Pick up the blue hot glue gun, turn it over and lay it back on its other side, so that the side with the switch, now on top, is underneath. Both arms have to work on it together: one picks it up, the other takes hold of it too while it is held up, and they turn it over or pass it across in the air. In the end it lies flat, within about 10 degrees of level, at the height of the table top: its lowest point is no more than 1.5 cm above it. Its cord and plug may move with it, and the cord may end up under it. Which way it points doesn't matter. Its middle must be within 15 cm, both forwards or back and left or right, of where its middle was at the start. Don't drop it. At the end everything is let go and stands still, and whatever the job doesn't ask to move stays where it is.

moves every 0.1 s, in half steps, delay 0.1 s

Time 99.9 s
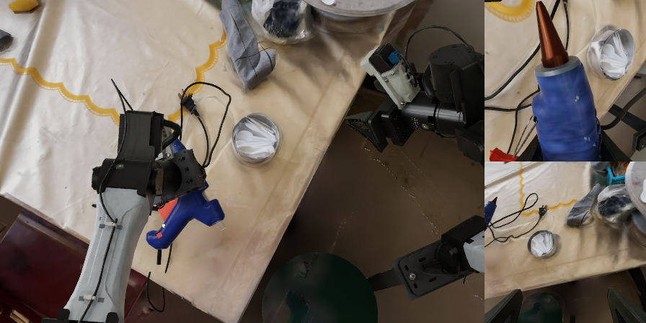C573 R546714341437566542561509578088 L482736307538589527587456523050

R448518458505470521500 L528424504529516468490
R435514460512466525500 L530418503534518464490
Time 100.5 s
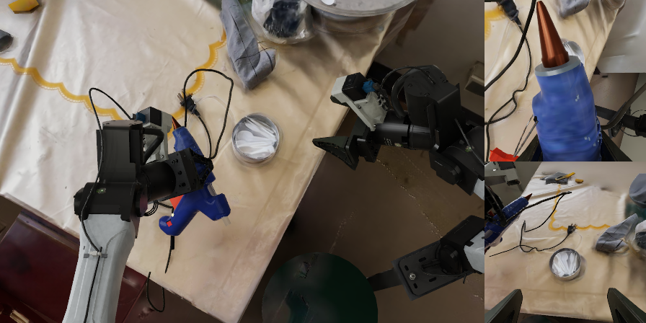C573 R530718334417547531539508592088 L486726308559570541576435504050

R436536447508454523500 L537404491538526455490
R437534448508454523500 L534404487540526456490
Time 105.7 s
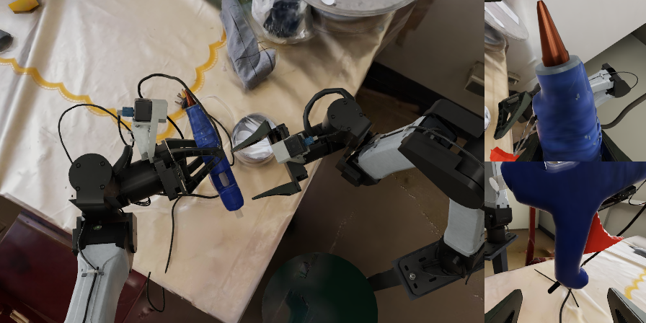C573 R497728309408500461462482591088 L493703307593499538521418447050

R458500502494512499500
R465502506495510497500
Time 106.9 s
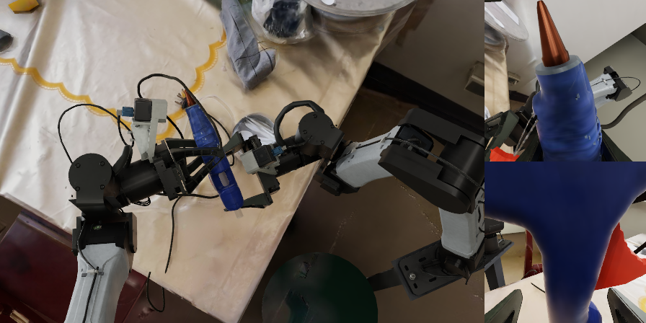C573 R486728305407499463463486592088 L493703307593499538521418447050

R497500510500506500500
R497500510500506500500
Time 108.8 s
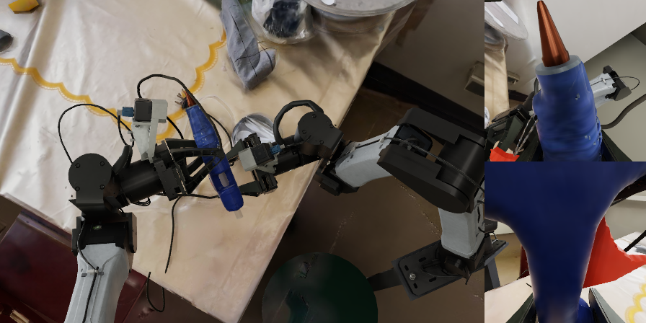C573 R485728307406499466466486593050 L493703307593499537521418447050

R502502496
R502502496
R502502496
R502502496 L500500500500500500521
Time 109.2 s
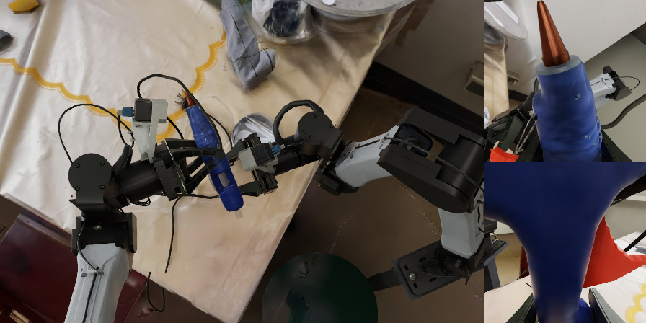C573 R485728307406499466466486593050 L493703307593499537521418447050

R502502496 L500500500502500501521
R502502496 L500500500500500500518
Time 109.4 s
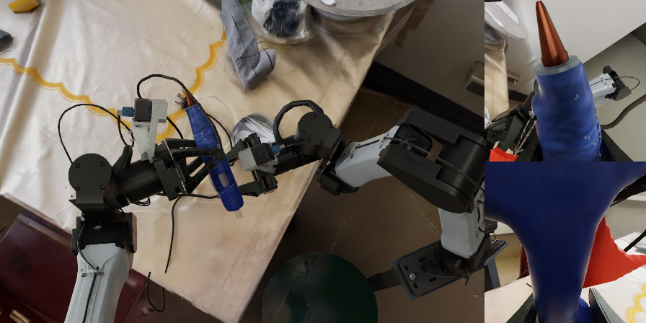C573 R485729307406500466466487593050 L493702307593499537521418447060

R502494496 L501508498
R504492497 L502510496
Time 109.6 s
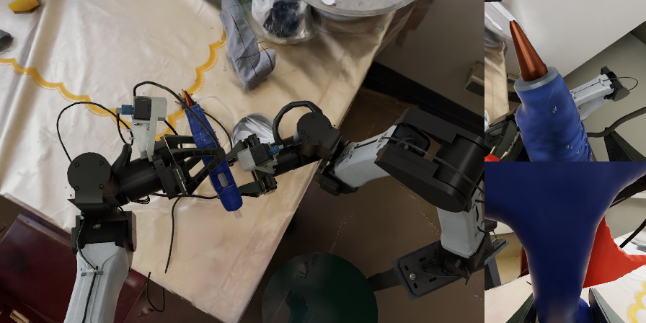C573 R485730307406500466466487593050 L493701308593499537521419446069

R504492497 L502510496
R503492499 L479510489
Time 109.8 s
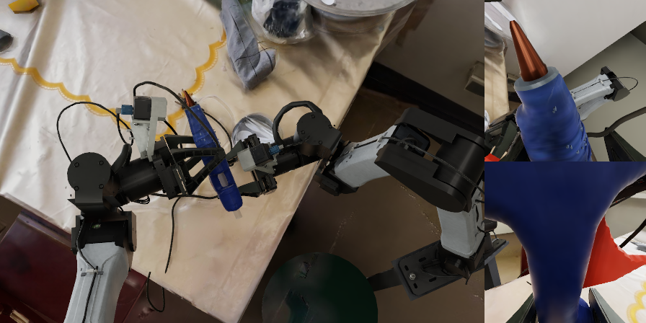C573 R485730307406500466466487593050 L493701308593499537521419446069

R503492499 L459510480
R503492499 L437508470496490500500
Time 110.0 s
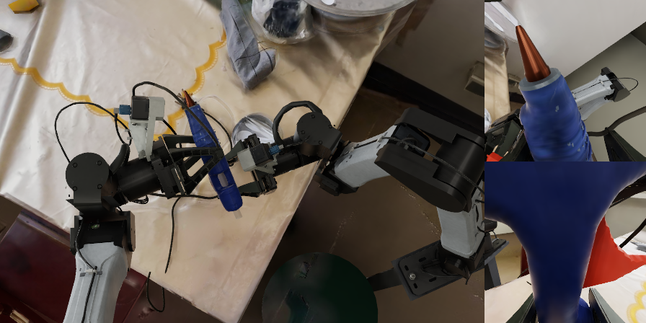C573 R485730307406500466466487593050 L491701308592499539522419446069

R503492499 L431510455496484500500
R503492499 L445518454494484499500
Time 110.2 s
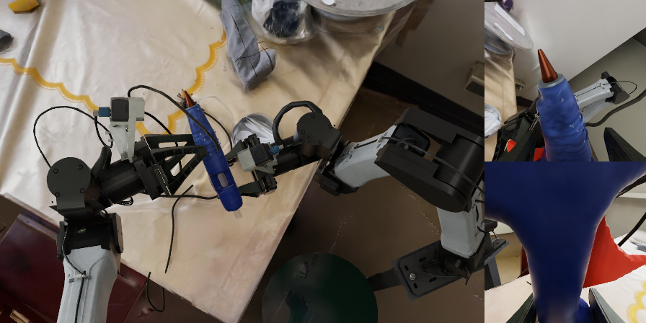C573 R485730307406500466466487593050 L484700308590498544525420445069

R501494498502502496490 L444524456490480497500
R501496498504502493490 L439530458487474495500
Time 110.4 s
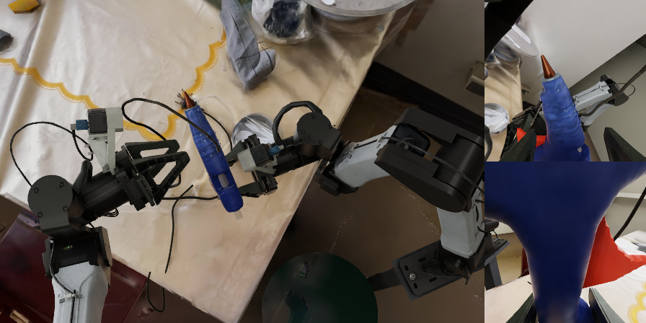C573 R485730306406501465465488593050 L479698305586497550529422445069

R501486498506502497490 L447530464487476495500
R499472497513504498490 L445526468487474495500
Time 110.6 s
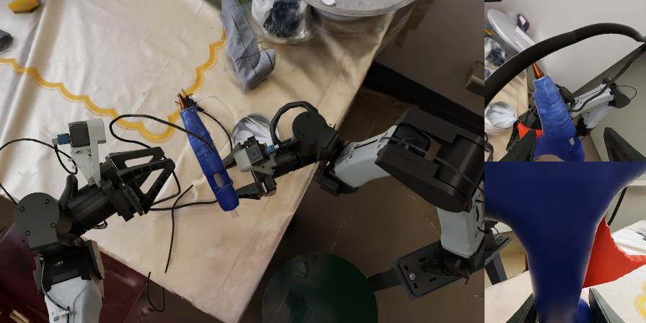C573 R485734306406506465465494593050 L474698302582497557534422447069

R496470498514506492490 L437530470483470493500
R496470500516506495490 L442530473485472494500
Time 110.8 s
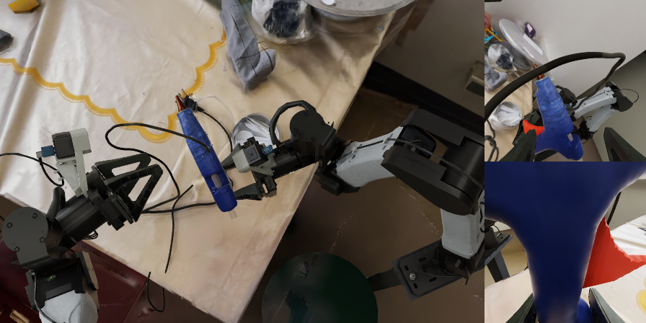C573 R485735306407511465465497594050 L469697300578497562537422450069

R494464503520506497490 L438526475489470494500
R491466504520506493490 L432528474489466494500
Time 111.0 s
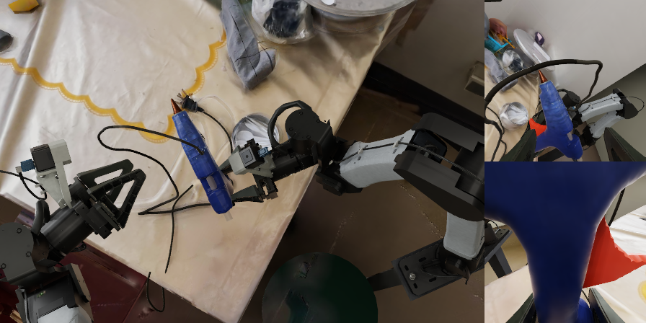C573 R485736305407517467466499594050 L464696298572497569541422454069

R488462505521506495490 L439532478487470491500
R482454508525506496490 L439528478489470492500
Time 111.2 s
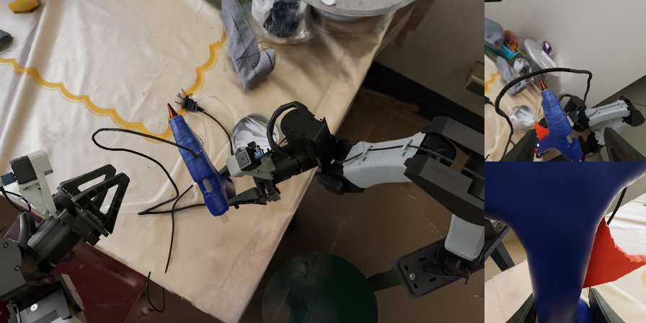C573 R486739305409525468467502595050 L459695296565497576546422457069

R480456507525506491490 L434530480487468491500
R479460509526506485490 L438530480488470489500
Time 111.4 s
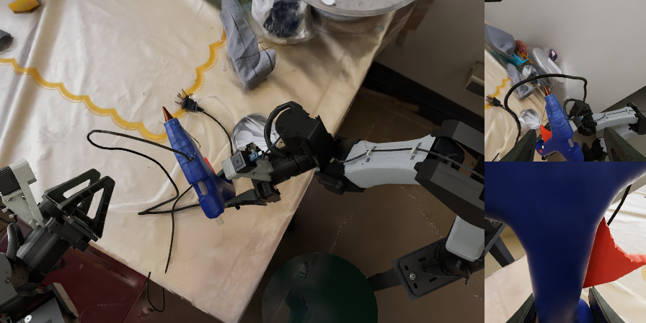C573 R486741305411533470469503595050 L454694295559497581549422461069

R479460509526506482490 L450530484490476490500
R477460513528506479490 L474536490488486489500
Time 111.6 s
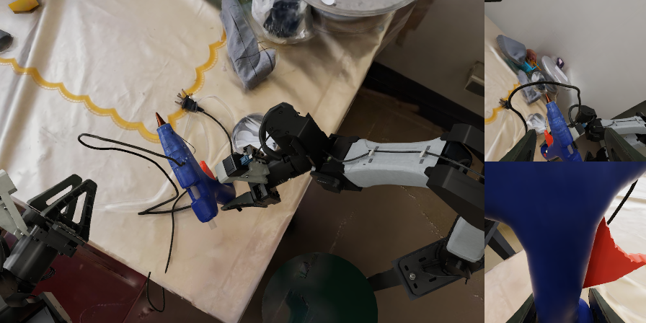C573 R486743304415544471471505595050 L449693293552497585553422465069

R475460512529506477490 L489538494488492489500
R473462512529506477490 L499538497488496489500
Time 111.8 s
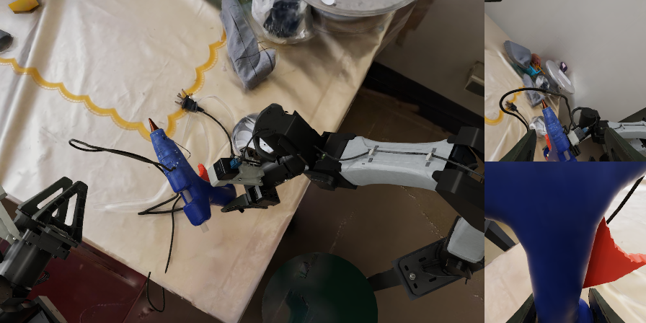C573 R486746304421555474473507596050 L447693293549497587554422467069

R473466512528506479490 L499538497488498489500
R474474515525506475490 L499538497488498489500
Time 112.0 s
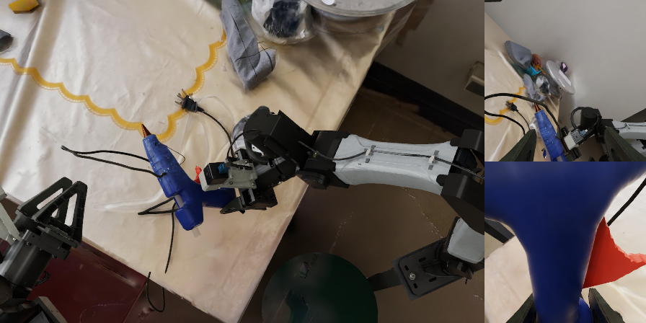C573 R486746303428565477475506597050 L447693293548497587554422468069

R474486513523506471490 L501538498490498490500
R474502513520508468490 L501536498490498490500
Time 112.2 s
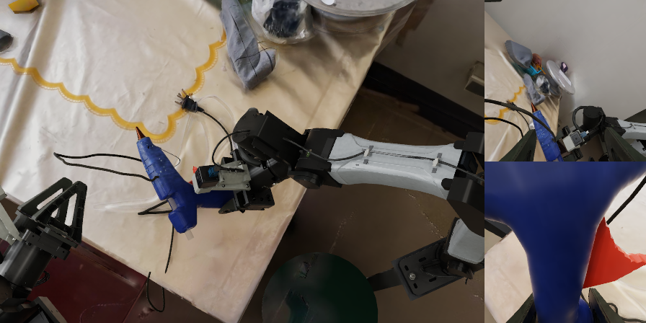C573 R486746303435573481477504597050 L447693293548497588553422468069

R477516513517508464490 L501536498490498490500
R480520512517510461490 L501536498490498490500
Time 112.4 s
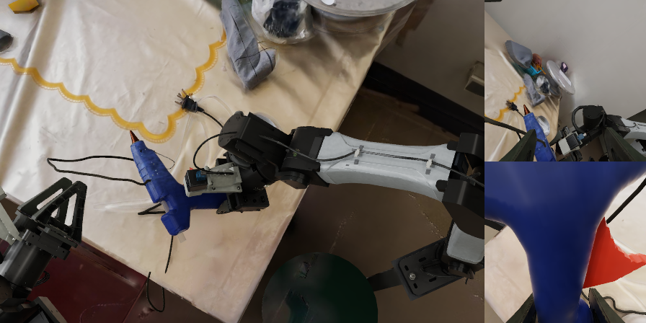C573 R486748303444581485478503598050 L447693293548497588553422468069

R479518514516510463490 L502536496490500490500
R476516514515512465490 L502536496490500490500
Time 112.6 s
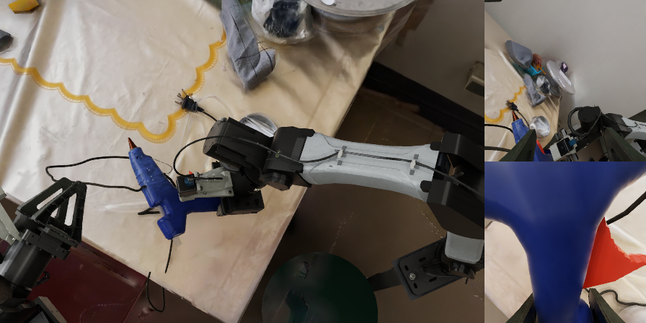C573 R486751303456589488480503598050 L447693293548497588553422468069

R477518513515512465490 L502536496490500490500
R480524512514512462490 L502536496490500490500
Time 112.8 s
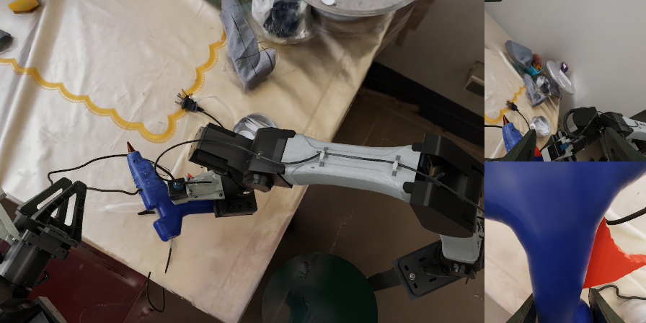C573 R486754304468594491483503598050 L447693293548497588553422468069

R481528510514512462490 L502538496490500490500
R480530512514512462490 L503532499491500491500
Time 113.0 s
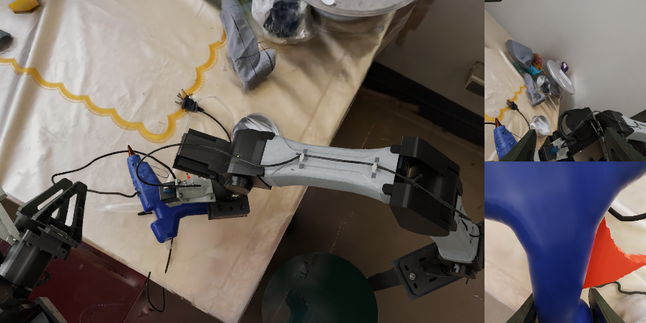C573 R487757304480598494485503599050 L447694293548498588553421469069

R483532511514512462490 L501520498494500494500
R483536511513510475490 L501516498494500494500
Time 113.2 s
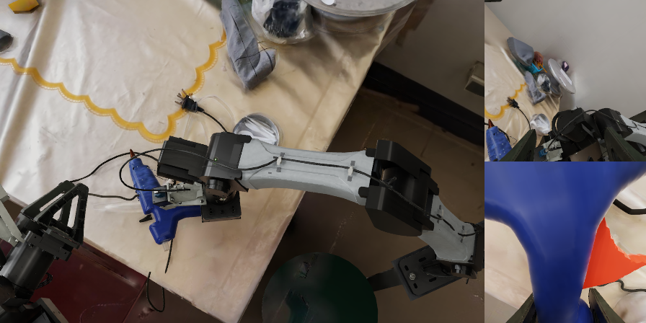C573 R487760304494600497488503599050 L447695292548498588552420470069

R483540511510508490490 L503516499494500494500
R491534509507504495490 L503514499496500495500
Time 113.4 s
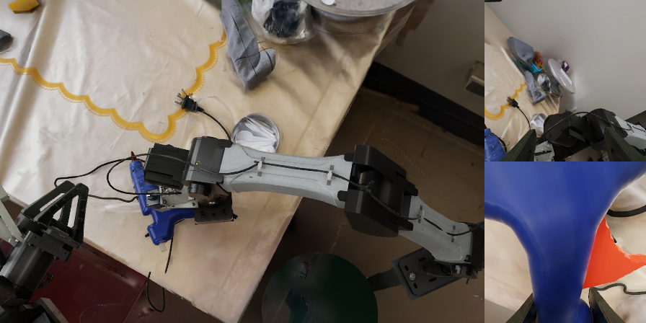C573 R486764304501600499490502599050 L447696292548498588552420470069

R491526509505504498490 L501514498
R489522508 L501514498
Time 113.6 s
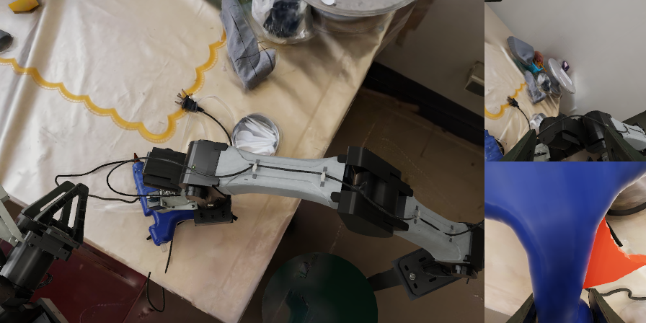C573 R487766304503600499491501600050 L447696292548498588551420470069

R493522505 L503514499
R496526503 L503514499
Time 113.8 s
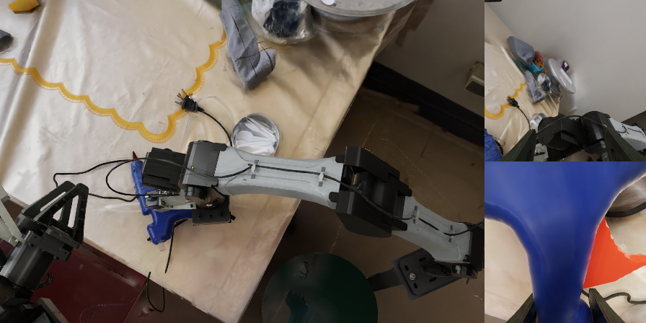C573 R485767305501600500492500600050 L447696292548498588551420470069

R502532501 L501512498
R506538501501500494490 L501512498
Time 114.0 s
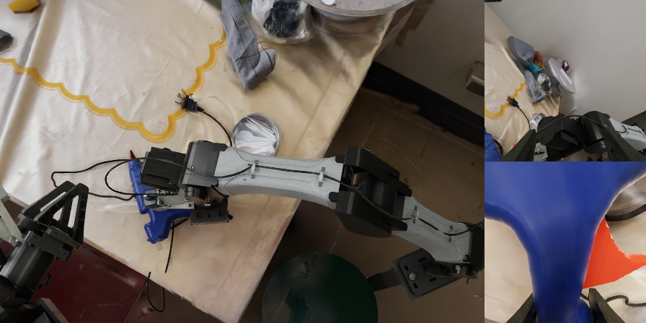C573 R484767305499600501492499600050 L447696292548498588551419471069

R510538499502500492490 L503512499
R510534499502500492490 L503512499
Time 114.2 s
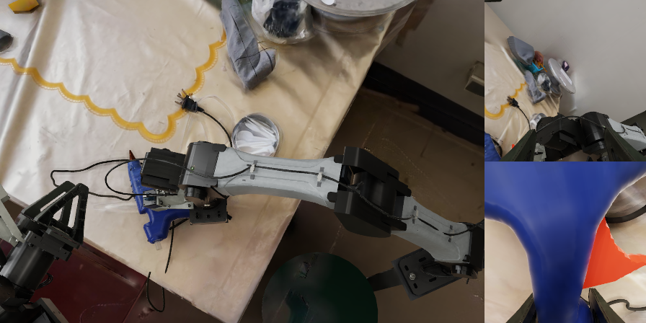C573 R484768305499600501492499600050 L447696292548498588551419471069

R510528499502500492490 L503512499
R509524500501500494490 L503512499
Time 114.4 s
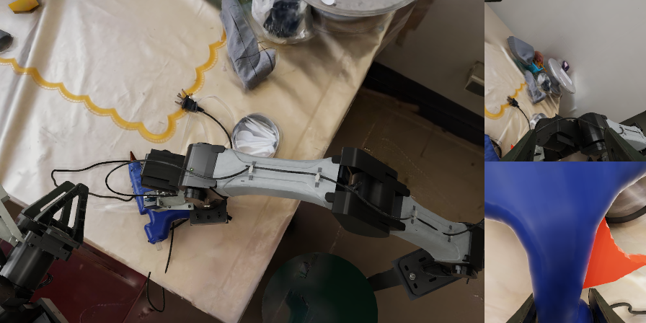C573 R484769305500600501492499600050 L447696292548498588551419471069

R509524500501500494490 L503512499
R510522499501500494490 L500510500
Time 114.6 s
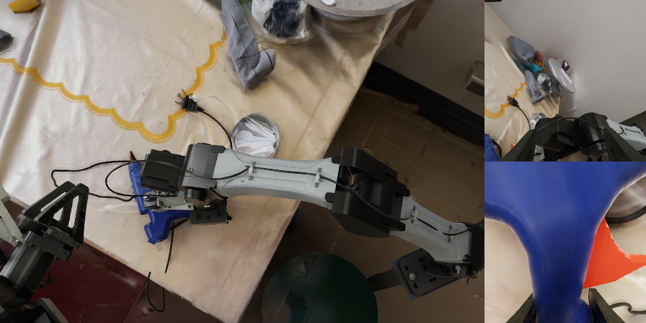C573 R484769305500600501492499600050 L447696292548498588551419471069

R510524499501500494490 L500506500
R510522499501500494490 L500504500
